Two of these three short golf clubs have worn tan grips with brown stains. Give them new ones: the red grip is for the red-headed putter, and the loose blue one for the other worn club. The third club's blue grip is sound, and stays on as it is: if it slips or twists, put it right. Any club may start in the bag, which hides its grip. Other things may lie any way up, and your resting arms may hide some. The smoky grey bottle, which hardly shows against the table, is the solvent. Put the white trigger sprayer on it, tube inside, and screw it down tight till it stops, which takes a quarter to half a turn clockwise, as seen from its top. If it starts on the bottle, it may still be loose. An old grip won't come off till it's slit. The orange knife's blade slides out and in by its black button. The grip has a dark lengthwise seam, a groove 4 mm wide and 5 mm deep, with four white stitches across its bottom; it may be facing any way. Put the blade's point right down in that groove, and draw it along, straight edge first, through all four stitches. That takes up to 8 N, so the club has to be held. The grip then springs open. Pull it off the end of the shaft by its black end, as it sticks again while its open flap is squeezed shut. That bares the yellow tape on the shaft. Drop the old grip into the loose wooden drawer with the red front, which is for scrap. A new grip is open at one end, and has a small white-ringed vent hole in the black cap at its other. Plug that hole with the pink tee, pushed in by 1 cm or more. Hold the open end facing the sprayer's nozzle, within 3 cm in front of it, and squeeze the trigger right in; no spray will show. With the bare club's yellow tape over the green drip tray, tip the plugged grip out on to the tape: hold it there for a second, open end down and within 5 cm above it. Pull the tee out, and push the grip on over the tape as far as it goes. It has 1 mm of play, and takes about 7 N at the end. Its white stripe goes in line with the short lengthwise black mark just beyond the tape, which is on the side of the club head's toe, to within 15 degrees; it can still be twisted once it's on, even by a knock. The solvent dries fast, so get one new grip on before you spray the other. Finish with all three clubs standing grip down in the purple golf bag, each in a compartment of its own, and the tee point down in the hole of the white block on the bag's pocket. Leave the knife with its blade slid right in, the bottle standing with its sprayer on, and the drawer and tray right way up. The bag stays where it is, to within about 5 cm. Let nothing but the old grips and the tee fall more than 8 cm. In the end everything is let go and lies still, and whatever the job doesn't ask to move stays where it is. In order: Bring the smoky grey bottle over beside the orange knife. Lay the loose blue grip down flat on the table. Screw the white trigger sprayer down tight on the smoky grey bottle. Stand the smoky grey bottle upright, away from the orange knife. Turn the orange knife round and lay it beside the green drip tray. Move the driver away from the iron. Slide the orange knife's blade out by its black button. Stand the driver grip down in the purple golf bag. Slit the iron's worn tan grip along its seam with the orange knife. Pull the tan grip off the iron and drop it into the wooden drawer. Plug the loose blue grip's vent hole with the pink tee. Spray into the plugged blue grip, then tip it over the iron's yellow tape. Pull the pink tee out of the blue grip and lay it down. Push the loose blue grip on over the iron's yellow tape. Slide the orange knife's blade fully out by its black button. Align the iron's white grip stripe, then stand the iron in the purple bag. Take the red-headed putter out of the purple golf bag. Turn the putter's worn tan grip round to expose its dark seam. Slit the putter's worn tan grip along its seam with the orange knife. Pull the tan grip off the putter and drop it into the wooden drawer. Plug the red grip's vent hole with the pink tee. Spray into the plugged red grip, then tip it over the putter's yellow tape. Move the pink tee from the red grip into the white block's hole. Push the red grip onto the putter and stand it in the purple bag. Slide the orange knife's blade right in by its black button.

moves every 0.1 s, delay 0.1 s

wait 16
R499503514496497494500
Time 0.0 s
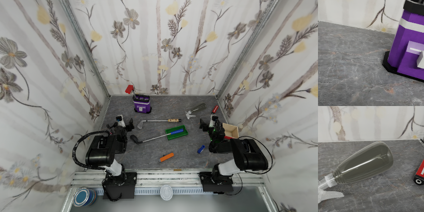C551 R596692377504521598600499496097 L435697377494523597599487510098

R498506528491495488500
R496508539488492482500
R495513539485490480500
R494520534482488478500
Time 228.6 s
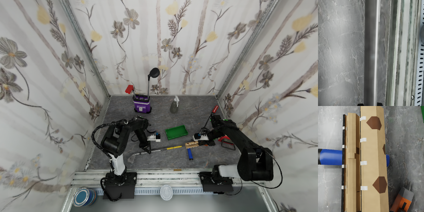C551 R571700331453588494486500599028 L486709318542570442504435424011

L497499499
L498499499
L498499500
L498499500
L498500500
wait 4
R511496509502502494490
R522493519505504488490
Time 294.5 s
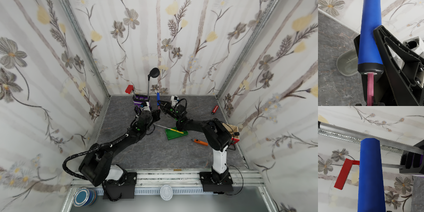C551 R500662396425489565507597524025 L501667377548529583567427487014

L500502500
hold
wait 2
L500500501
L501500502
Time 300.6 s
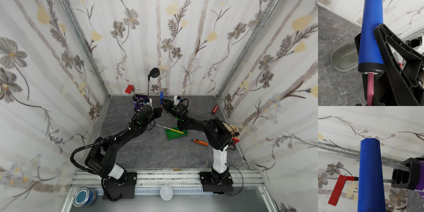C551 R505663400430492571510597521025 L504668384555533577566427484014

R484494485502492501490 L501497511
R492493492502495502490 L506499506
R492493491502495502490 L507498506
R490493490502494502490 L506498507
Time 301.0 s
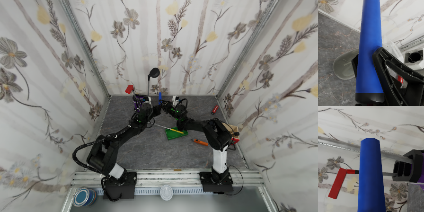C551 R503663399429492570510597521025 L504667387554532577566427484014

R488493489502494502490 L505497508502501500490
R487493488502494502490 L504497507
R486493487502493501490 L503497506
R485493486502493501490 L502497505
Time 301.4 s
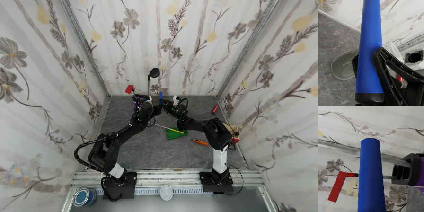C551 R504663400430492571510597521025 L504667387555533577566427484014

R485493486502493501490 L502497505
R485492485503492502490 L502497505
R485492485503492502490 L502497505
R485492485503492502490 L502497505
R485492485503492502490 L502497505
R485492485503492502490 L501497505
R485492485503492502490 L501497505
R485492485503492502490 L502497505
R485492485503492502490 L502497505
R485492485503492502490 L502497505
R485492485503492502490 L500498502501500500490
R485492485503492502490 L499500499
R485492485503492502490 L500500499500500500523
R485492485503492502490 L500500499500500500523
R485492485503493501490 L500499499500500500518
R488498489501494500490 L501494500
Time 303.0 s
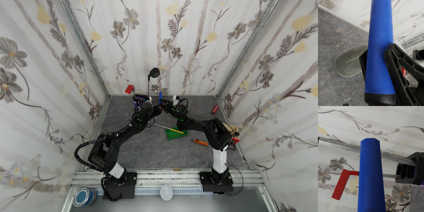C551 R503662399428489569508597523025 L504669387555536575567427485035

R490499491500495500490 L501492501503499499500
R493500494500497499490 L501490502504499498500
R494501495 L501489503505499498500
R495501496 L500489503505499498500
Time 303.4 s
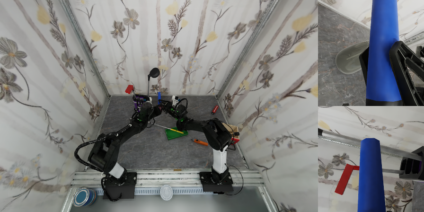C551 R502661397427488567507597524025 L504670386556537574567427486035

R495502496 L493483491506500499500
R495502496 L485478480506501500500
R496502496 L485478480506501500500
R515505498497500496490 L491479485506501499500
R538511502494503492490 L498481493506502498500
R553517501491504489490 L500483496506501498500
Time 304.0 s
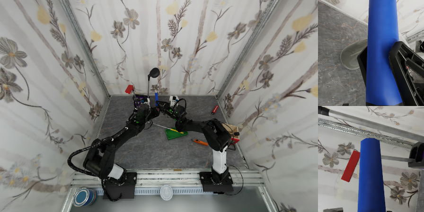C551 R498660392421487560505596526025 L502669381557538572568428484035

R548516504491505490490 L495483500507498498500
R551518505491506490490 L489482509509496501500
R558520505491508490490 L484482517511495504500
R568523503490509489490 L484482522513496506500
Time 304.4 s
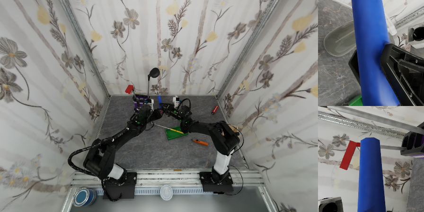C551 R506661386417495556510597522025 L509668376568537563564427474035

R561521507491509490490 L478482527512491506500
R556519502491508491490 L477485535513491507500
R552516498492507492490 L488491530512496507500
R557515496493508492490 L511499516510508509500
